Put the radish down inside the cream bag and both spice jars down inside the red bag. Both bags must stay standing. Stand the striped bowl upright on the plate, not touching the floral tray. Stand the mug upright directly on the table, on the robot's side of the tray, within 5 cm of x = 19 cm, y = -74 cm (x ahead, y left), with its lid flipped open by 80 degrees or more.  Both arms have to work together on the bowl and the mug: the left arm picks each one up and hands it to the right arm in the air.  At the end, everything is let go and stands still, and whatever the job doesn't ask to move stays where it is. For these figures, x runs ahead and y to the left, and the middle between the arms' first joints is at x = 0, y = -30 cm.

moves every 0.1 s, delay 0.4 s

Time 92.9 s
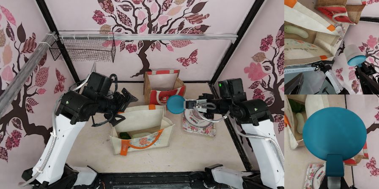C550 R561633347447568551508445583014 L489626335559570540556429542095

R524524497494511508490 L476509512516506516500
R524526495494511509490 L474509513516506516500
R522525495494511508490 L476508513515505515500
R521524495495511508490 L475508513515506516500
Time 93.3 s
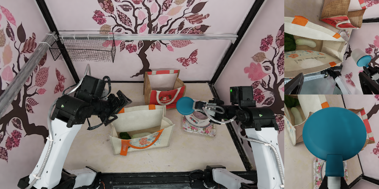C550 R573640347452569555526451583014 L481629337552573545567433531095

R521526495495512509490 L474508514515507518500
R519524495496511509490 L477507513513506516500
R520525495496512509490 L476508512514506518500
R521526494497513510490 L474509512514507519500
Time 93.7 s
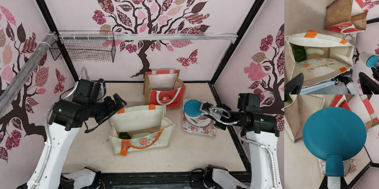C550 R582647345457570557541459581014 L475633339546573551576438520095

R517522495498511509490 L476507511512505517500
R518524494498512509490 L475507512513505519500
R519525494499513510490 L474508513513506520500
R516522494499510509490 L476508511511505518500
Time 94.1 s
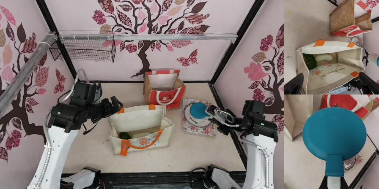C550 R591656343463570560558466574014 L468637341538573557585449509095

R518524493499512510490 L473506512511505519500
R518524492500513510490 L473507512511506521500
R514522493500511510490 L476506510509505518500
R515523492501512509490 L475507510509506520500
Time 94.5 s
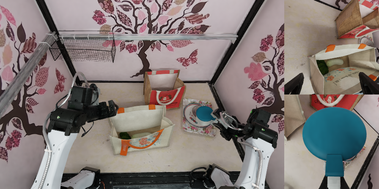C550 R600664340470571564573474563014 L461641343529573562593462500095

R516524491502514509490 L473507510510506521500
R512521492502511509490 L477506509508504518500
R514523490502513509490 L480503508507504516500
R516524490504514509490 L482500509507504515500
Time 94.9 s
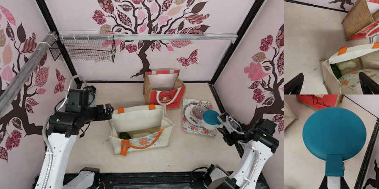C550 R607670338476570567583479552014 L455644345522572565597477493095

R512522491503512509490 L484501507505502512500
R512524490504513508490 L489499505504501509500
R513524490505514507490 L493497504503500506500
R510523491505512508490 L494497504503500504500
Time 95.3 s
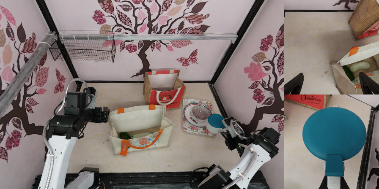C550 R614678334484569571592485535014 L449647347515571569599492487095

R510525489505513507490 L495498503502499503500
R510527489506513507490 L495498503502499502500
R508528489505513508490 L495498502
R504532490505511507490 L497499502
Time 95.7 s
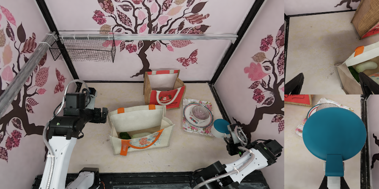C550 R620686329494569573598490518014 L448647347512571570599497485095

R501534492505509506490
R499535493505509507490
R498534497505505505490
R498532502505501503490
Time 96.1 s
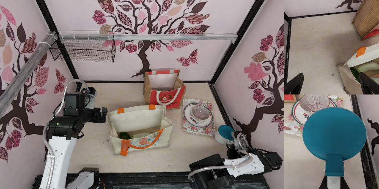C550 R625694324503567574600493502014 L446646348510570571599499486095

R497529504505499502490
R497526504505499500490
R498514505505499499490
R497507504504499500490
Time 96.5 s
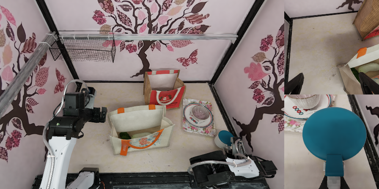C550 R625706321506567574600498494014 L446646348510569571599500486095

R495506501
R492506500501499503490
R491506500501500504533
R490506500501499504533
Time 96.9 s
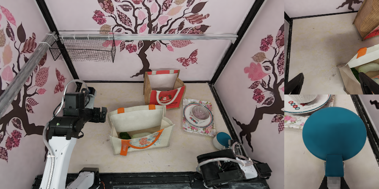C550 R627711322507565576600497494014 L446646348510569571599500486095

R490506500501500505524
R492504500501500504500
R495502500
R497500500
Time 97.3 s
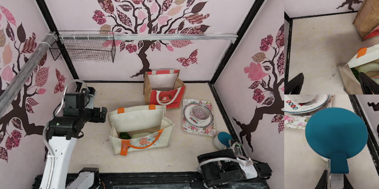C550 R627712322507565576600496494045 L446646348510569571599500486095

R497486498
R497472496
R499458495499499501506
R499450495498498501506
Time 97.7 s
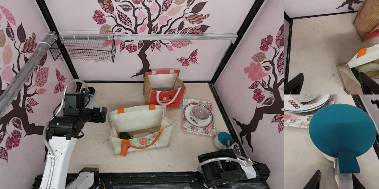C550 R625713323505564576600498494045 L446646348510569571599500486095

R494455496497497504500
R488462498491495509540
R485466500485492512540
R485475501478491514527
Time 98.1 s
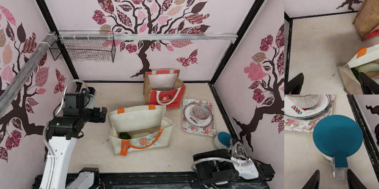C550 R627702321507564576600496494051 L446646348510569571599500486095

R486485500474493515508
R488495499471496514500
R492498498469499512500
R497498498468500508500
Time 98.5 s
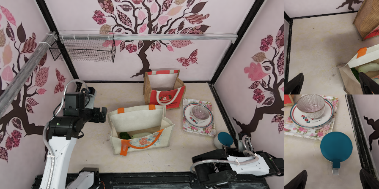C550 R625688323498570572600499504093 L446646348510569571599500486095

R501499499467502505500
R504501500467503502500
R507501501467504500500
R509502502467505497500
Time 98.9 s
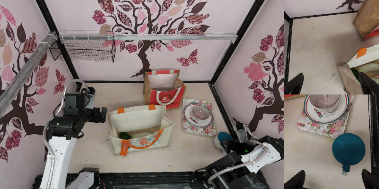C550 R621686327480583551598516512096 L446646348510569571599500486095

R511502503467505495500
R511504504468505492500
R513504505468506490500
R513505505469505487500
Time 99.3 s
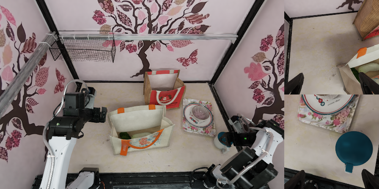C550 R621686331475594525597523510096 L446646348510569571599500486095

R513505505471504486500
R511503500477504487500
R511502498481503487500
R510500497483502487500
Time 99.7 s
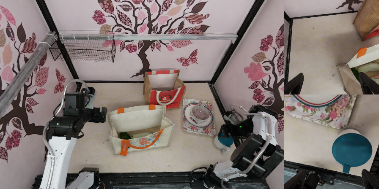C550 R622689336479598498598521503096 L446646348510569571599500486095

R509500500484501488500
R509501501485500489500
R509499499488500490500
R509499498489500490500
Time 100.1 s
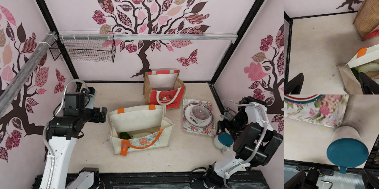C550 R624691339486597480599513498096 L446646348510569571599500486095

R508498499489499490500
R507499501489498490500
R507499499491498491500
R507497497493499492500
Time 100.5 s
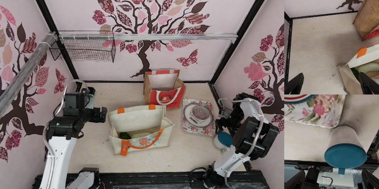C550 R624693340491595471600509496096 L446646348510569571599500486095

R507495495494499493500
R507494496495499494500
R506495496495499495500
R506495497496498495500
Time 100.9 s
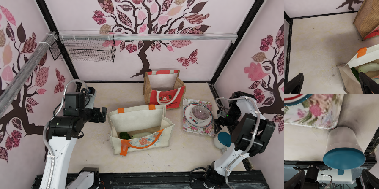C550 R624694342494594466600505497096 L446646348510569571599500486095

R505496497496498496500
R503497497497499497500
R502498498
hold
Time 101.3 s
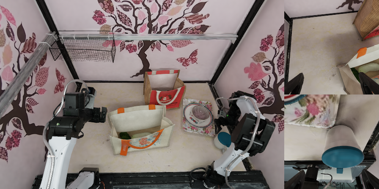C550 R625694341497593465600502496096 L446646348510569571599500486095

hold
hold
hold
hold
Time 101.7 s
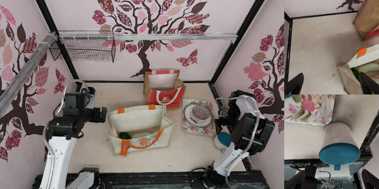C550 R626693340500592462600499497096 L446646348510569571599500486095

R505508499500499500500
R510516498500498500500
R510524494
R509530492
R507530490
R506529493503499499500
R505521497503499499500
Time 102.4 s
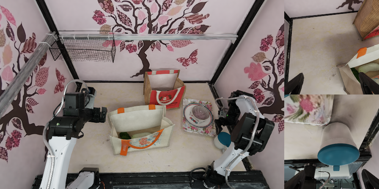C550 R626695340500592461600499498096 L446646348510569571599500486095

R503515500504499501500
R501511502504500502500
R501507502504500502500
R500506500503500502460
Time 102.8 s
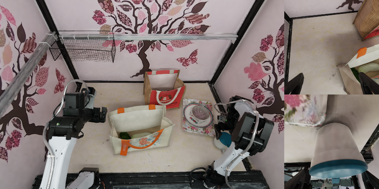C550 R628702336503591459600496500096 L446646348510569571599500486095

R499505499502500503460
R499504499502501502460
R499504499501501502460
R499504499501501501460
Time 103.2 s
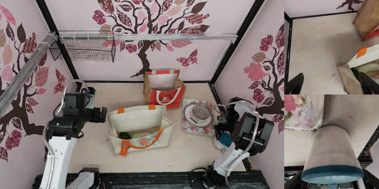C550 R629703337503592461600497500086 L446646348510569571599500486095

R499502500506501501490
R499499501511501501490
R499497502516500500490
R499495504519500500490
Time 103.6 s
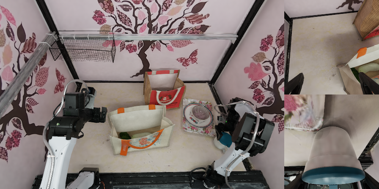C550 R629703337502592461600498500086 L446646348510569571599500486095

R499493506521499499490
R499491509524499499490
R499489512526499499490
R499486514528499499490
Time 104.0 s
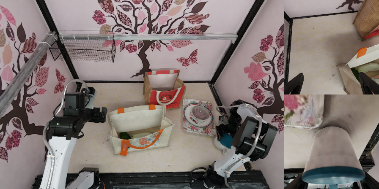C550 R629703335502596471600497499086 L446646348510569571599500486095

R499485514529498499490
R499485513529498499490
R499485512529497499490
R499484512529497498490
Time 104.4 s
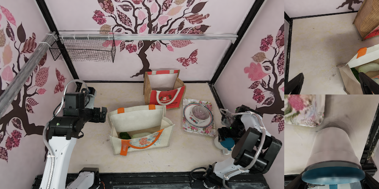C550 R629701333503600492600497498086 L446646348510569571599500486095

R499483511530497498490
R499482511531496498490
R499483511531496498490
R499483511531495497490
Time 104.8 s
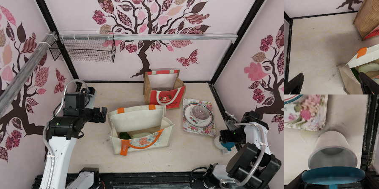C550 R628698332504599517600497496086 L446646348510569571599500486095

R498483511531495497490
R498483510531494496490
R498484509530494496490
R498485508529494496490
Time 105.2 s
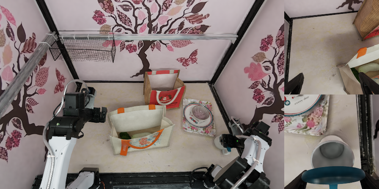C550 R628696331506591542600497493086 L446646348510569571599500486095

R498487506528494496490
R498488504527494496490
R497490502526494495490
R497491502525494494490
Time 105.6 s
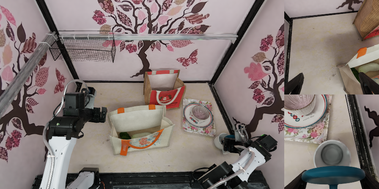C550 R628693330507575566600498492086 L446646348510569571599500486095

R497492501523494493490
R497494501522494493490
R497495500520495494490
R497497499519495494490
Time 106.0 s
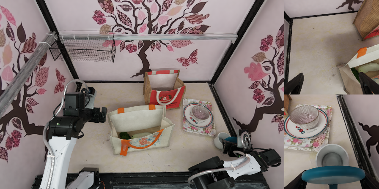C550 R628692329508555583600499491086 L446646348510569571599500486095

R497497500513496494490
R498498501507497495490
R498498502502497495514
R499499501500498496511
